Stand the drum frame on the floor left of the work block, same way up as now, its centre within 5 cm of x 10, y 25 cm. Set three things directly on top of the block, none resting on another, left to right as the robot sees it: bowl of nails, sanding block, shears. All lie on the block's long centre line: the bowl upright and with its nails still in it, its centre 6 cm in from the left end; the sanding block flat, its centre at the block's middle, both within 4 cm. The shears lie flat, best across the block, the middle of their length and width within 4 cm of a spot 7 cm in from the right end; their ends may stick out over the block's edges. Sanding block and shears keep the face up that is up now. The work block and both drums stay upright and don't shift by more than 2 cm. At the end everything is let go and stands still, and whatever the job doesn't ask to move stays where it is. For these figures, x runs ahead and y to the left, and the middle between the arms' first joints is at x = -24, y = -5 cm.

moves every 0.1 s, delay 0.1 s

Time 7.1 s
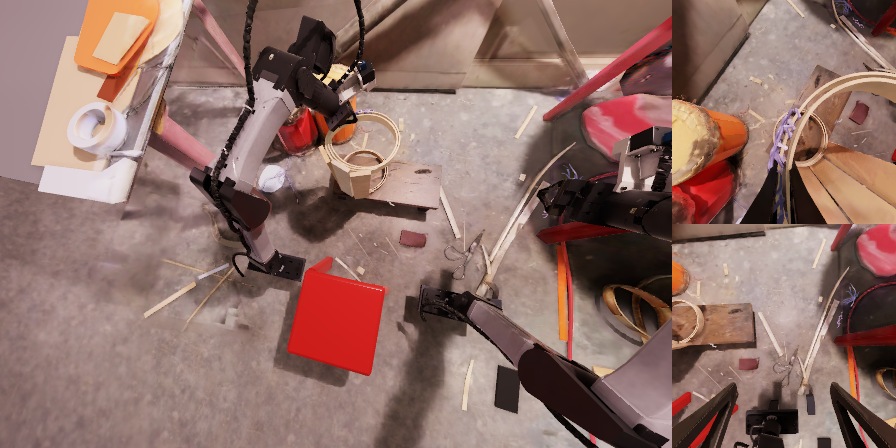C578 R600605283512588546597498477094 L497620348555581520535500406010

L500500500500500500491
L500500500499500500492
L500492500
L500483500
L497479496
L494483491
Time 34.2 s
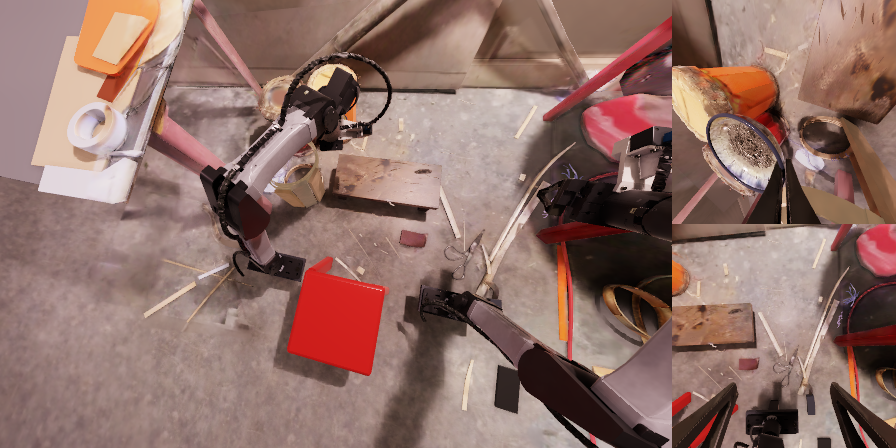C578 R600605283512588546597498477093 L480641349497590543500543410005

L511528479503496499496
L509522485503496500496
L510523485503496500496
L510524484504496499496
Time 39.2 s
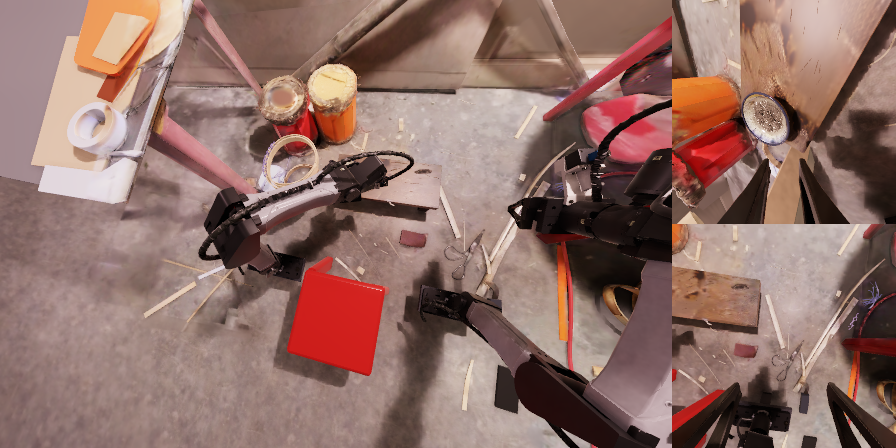C578 R593618280506592539600495497087 L491659319497588547508547412030

R484522501498483496500 L476464493498485492500
R485523500498482495500 L475465494497484491500
R484525500498481495500 L473464496497482489500
R485522499498483495500 L475468495497485490500
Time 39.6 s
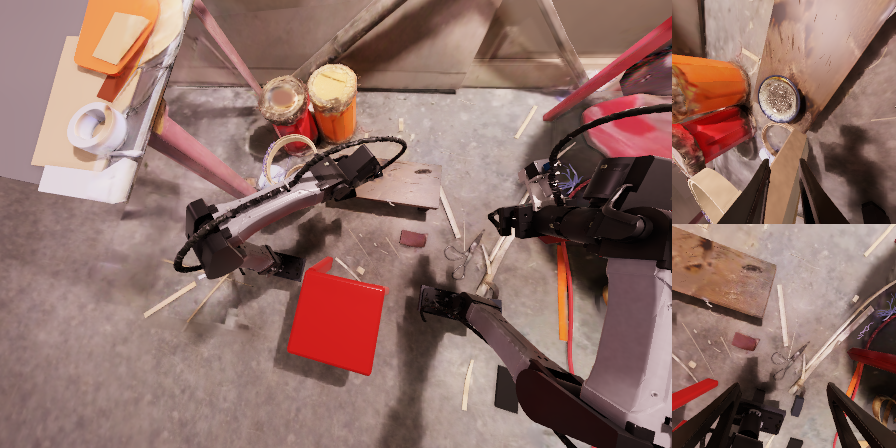C578 R587627280501594535599493516087 L485648317498588547523546414030

R484524499498482495500 L475464495498484489500
R484526499498482495500 L475462494498483488500
R486523499498484495500 L478469495498485490500
R484525499497482495500 L479472495498483489540
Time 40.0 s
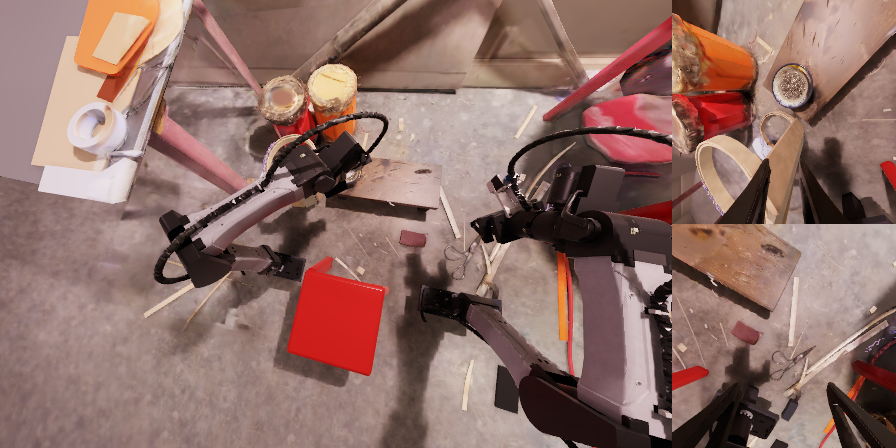C578 R581636279498595530594492534087 L479638317500589546541542419030

R483528500497480495500 L480476494497482488540
R486524499497484496500 L484483495497485490540
R486527498496483496500 L489487495498490493524
R484530499495482495500 L495492495499495496515
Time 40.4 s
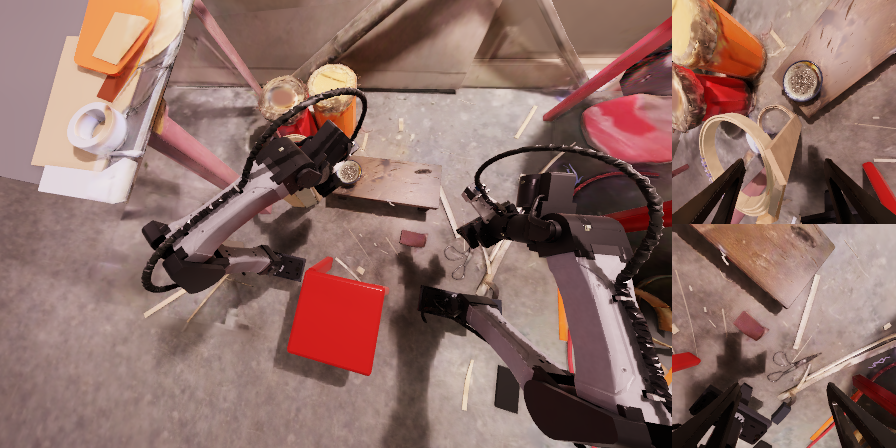C578 R576644278496596526586490550087 L474632317501589545556537426084

R486527498495485496500 L497494496499497497500
R485530498495483496500 L498494497500498497500
R485531498495482495500 L498494497
R487527498496484496500 L498494498
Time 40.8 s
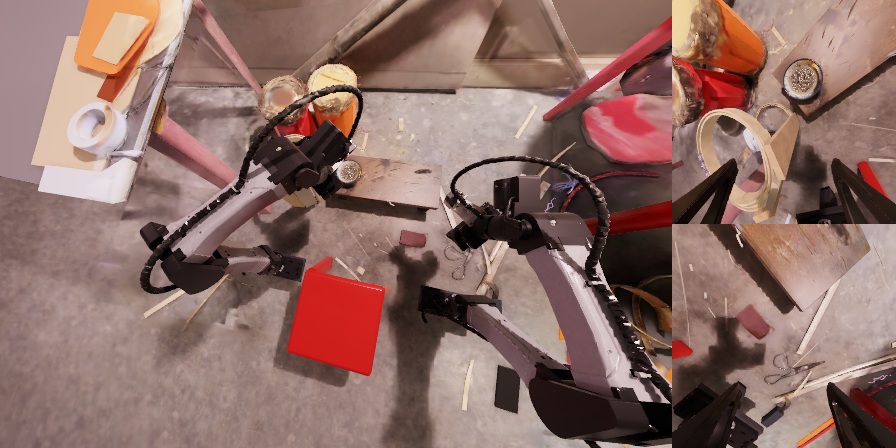C578 R571652277495598521577490564087 L473632316501590544559536427093

R485530497494483496500 L498495499
R484532498495482496500 L499498500
R486527497495485496500
R484530495495483496500
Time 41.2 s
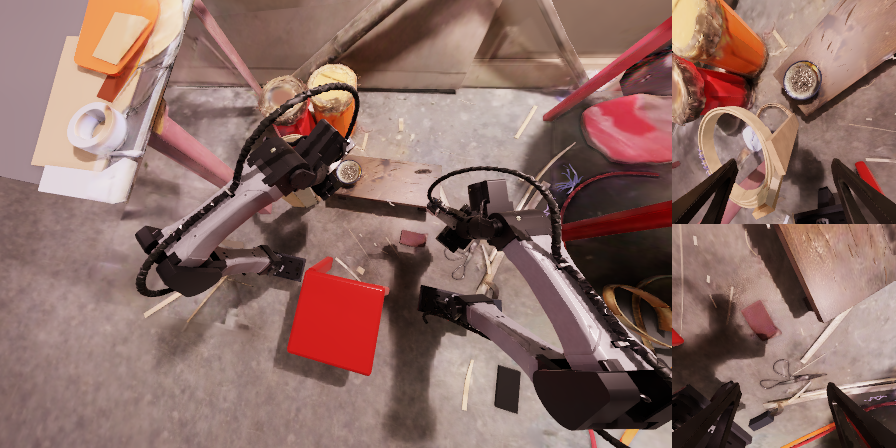C578 R565662276495599514564492577087 L473631316502589545560535428093

R484531497495481496500
R487527496495484496500
R487528495494484496500
R488525496496485496500
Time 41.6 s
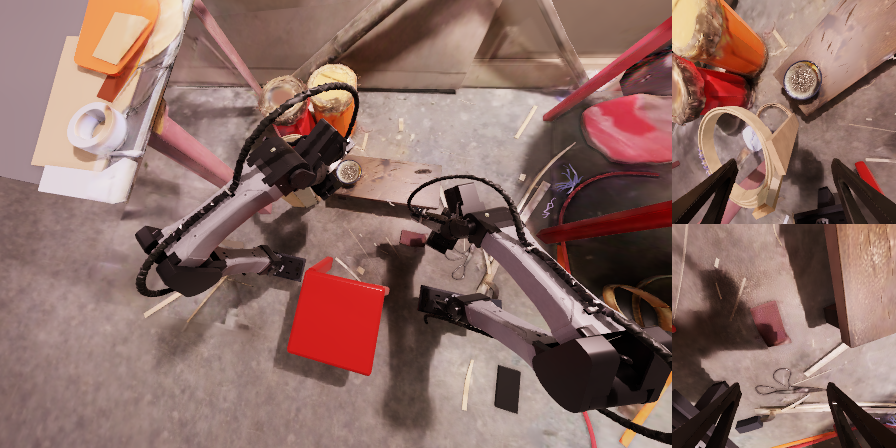C578 R560670275496600508550495586087 L473631316502589545560535428093

R487527495495484496500
R492521494495489497500
R495517495496491497500
R495515495497491497500
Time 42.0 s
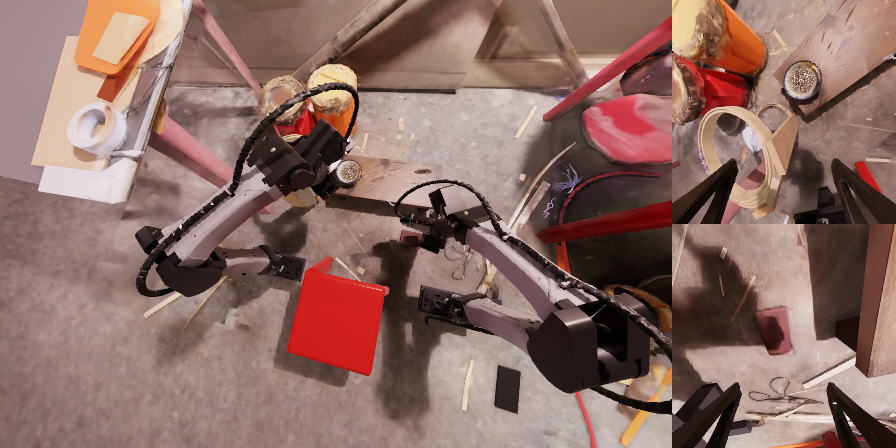C578 R556677275498600505538496592087 L473631316502589545560535428093

R495516493496491497500
R496516491495492497500
R498514491495493497500
R498513491495493498500
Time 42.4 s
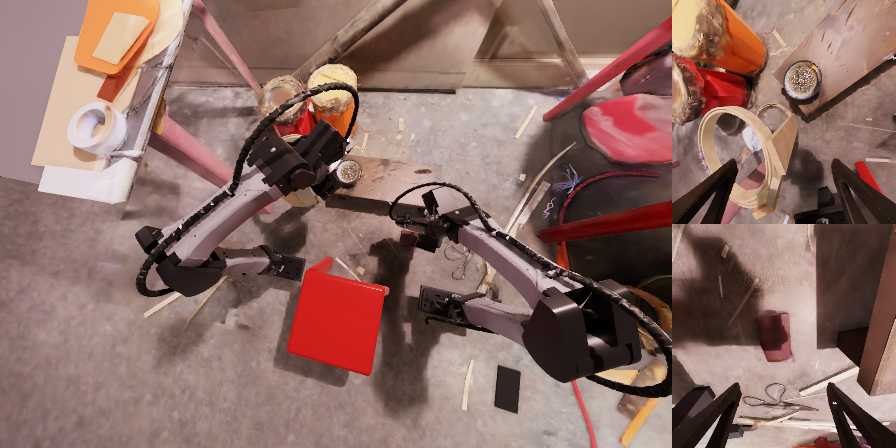C578 R554680276498600505532496595087 L473631316502589545560535428093

R498513491495493498500
R498513490495494497500
R498511490495495497500
R500508490496496498500
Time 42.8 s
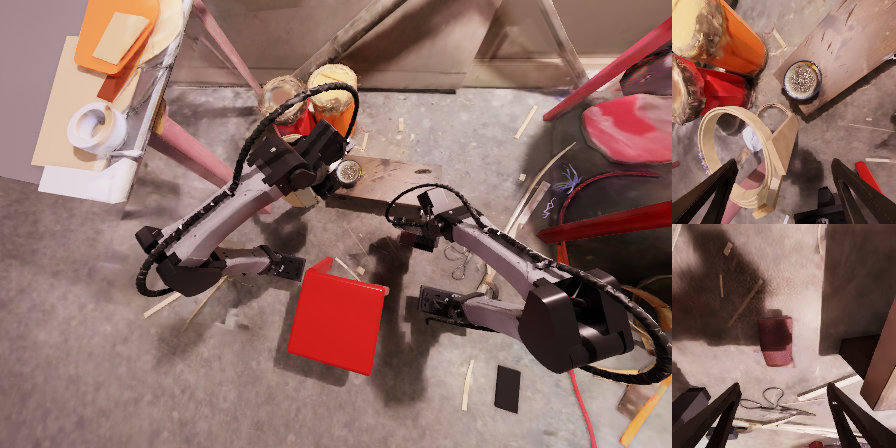C578 R552682276499600503527497596087 L473631316502589545560535428093

R502506491496497498500
R503505491496498498500
R503504491496498498500
R504505491496499498500
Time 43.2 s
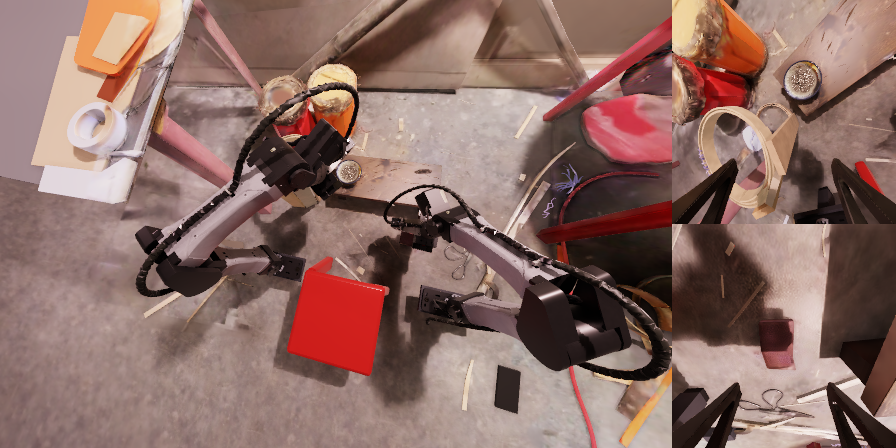C578 R552683276499600503525497597087 L473631316502589545560535428093

R503504491496499498500
R503503492496499498500
R502501494
R501500496
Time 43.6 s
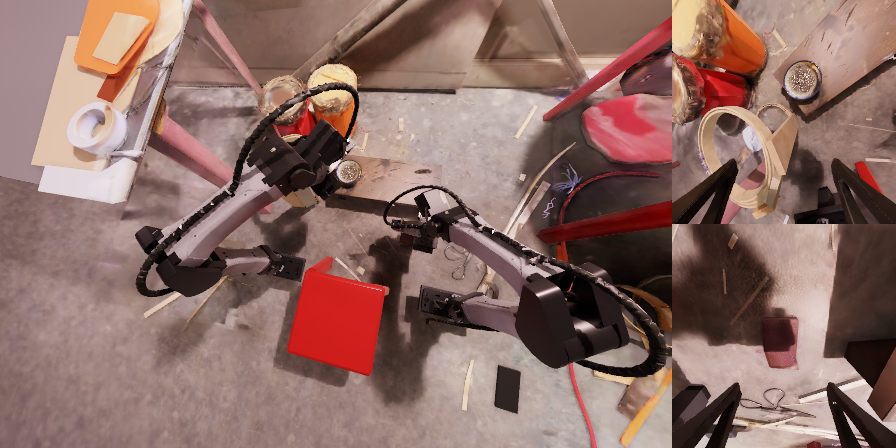C578 R552684275501600501524499597087 L473631316502589545560535428093

R501500498
hold
hold
hold
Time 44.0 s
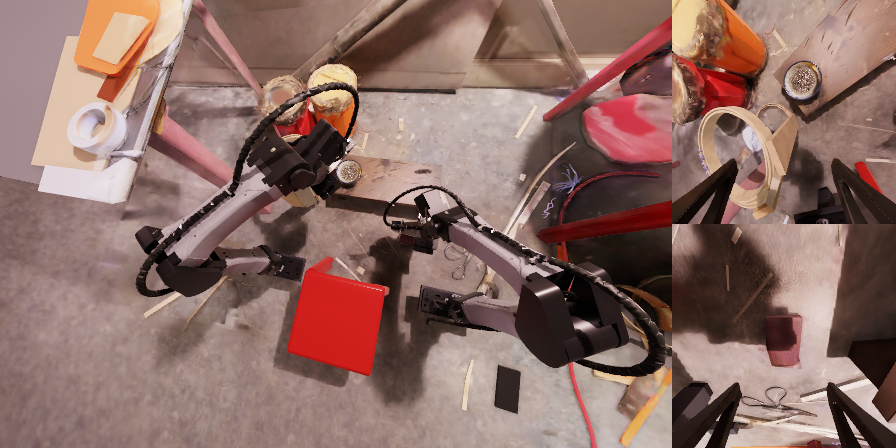C578 R553684274501600499524501597087 L473631316502589545560535428093

hold
R499514499
R498528498
R497529498
R496527502503501501500
R494522509506502502500
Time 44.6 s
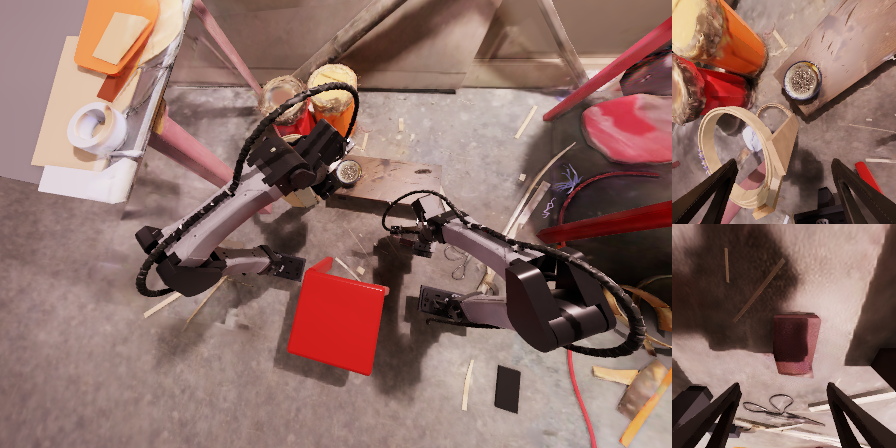C578 R553692270503600494523505597087 L473631316502589545560535428093

R494522510506502502500
R495519509505502502500
R495515509505502502500
R496512509505502502500
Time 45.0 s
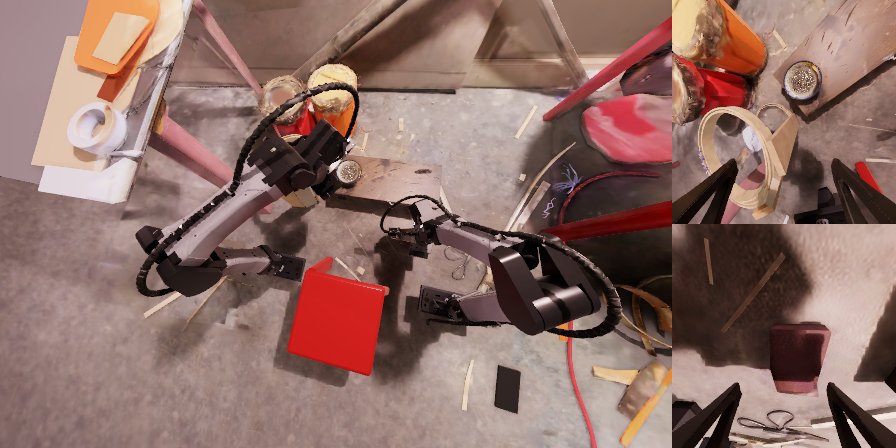C578 R553698270503600496523504597087 L473631316502589545560535428093

R496511508504502502500
R497510507503502502500
R497510506503502501500
R497509505503502501500
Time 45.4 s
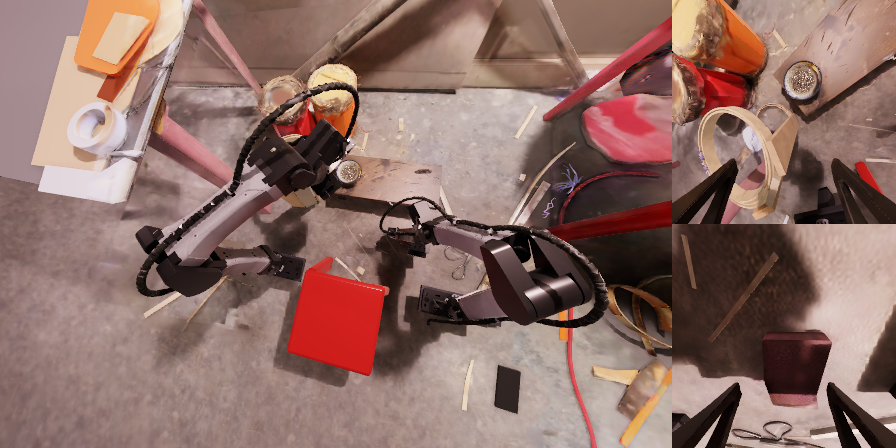C578 R552702271502600497523502597087 L473631316502589545560535428093

R498509504503502501500
R498506504503502501500
R498504505503502501500
R498502505502502501500
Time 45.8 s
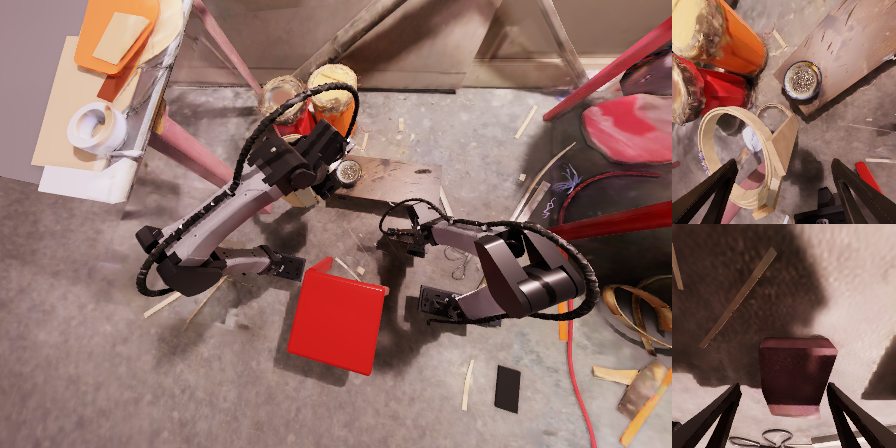C578 R552704271502600498523502597087 L473631316502589545560535428093

R498501504502502501500
R498501504
R498500504502502501500
R499500503
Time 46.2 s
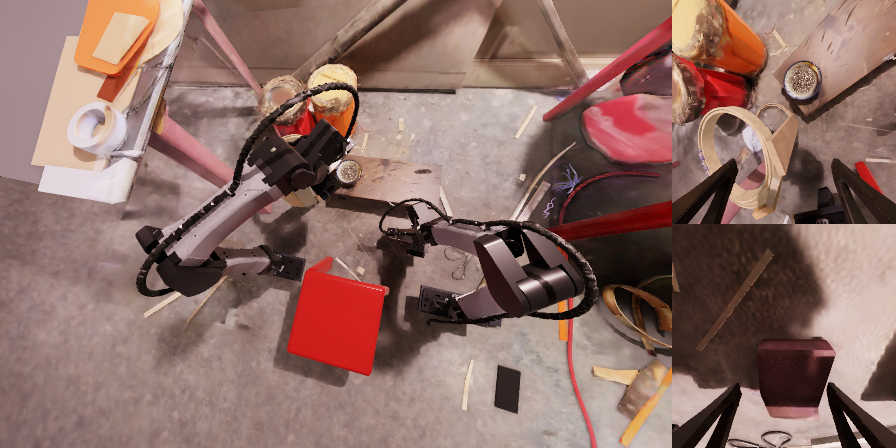C578 R552704272502600499523501597087 L473631316502589545560535428093

R499500502
hold
hold
hold
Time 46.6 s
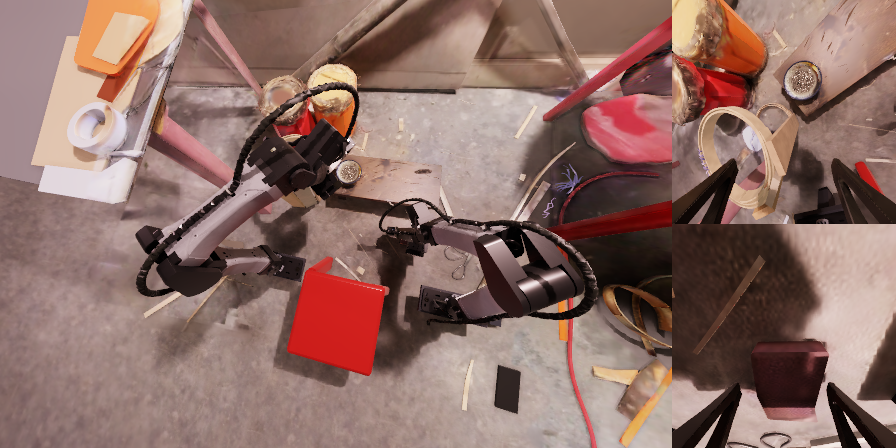C578 R552704272501600500524500597087 L473631316502589545560535428093

hold
R500500499500500500460
R500500499500500500460
R500500500500500500460
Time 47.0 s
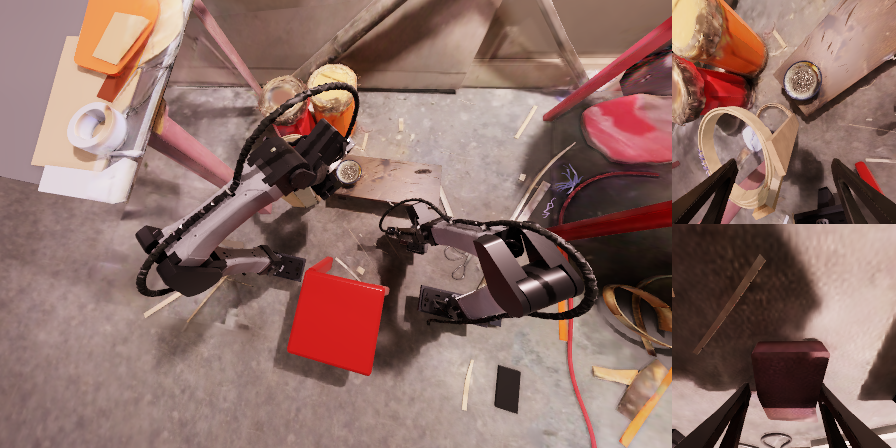C578 R552704272501600500525500597062 L473631316502589545560535428093

R500500500500500500460
R499500500500500500460
R499500500500500500460
R500488500
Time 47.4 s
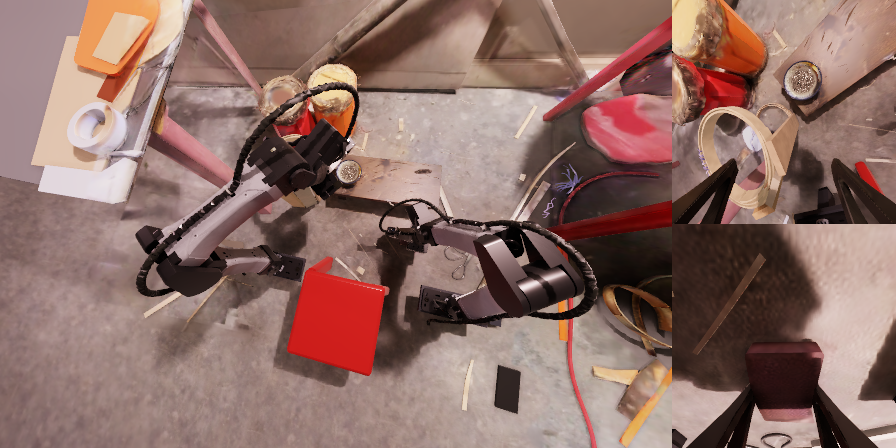C578 R552704272501600500525500597057 L473631316502589545560535428093

R500477500
R500466500
R498459503
R498469504
R500481500
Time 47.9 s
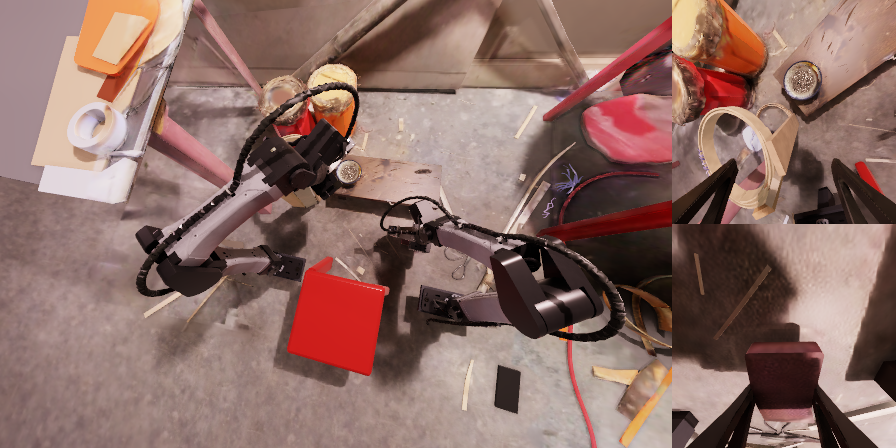C578 R552696273501600501525499597057 L473631316502589545560535428093

R501492497
R501494498
R499494501
R499494503
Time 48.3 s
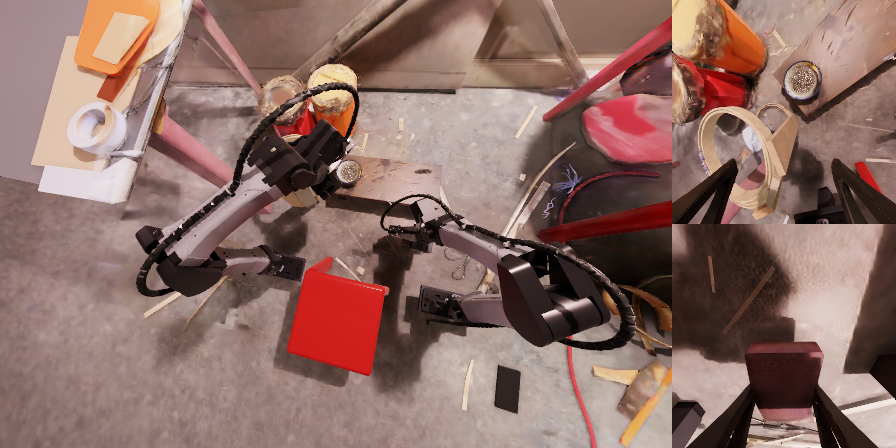C578 R552695271502600499525501597057 L473631316502589545560535428093

R499494504
R498495505
R498496504
R499498502
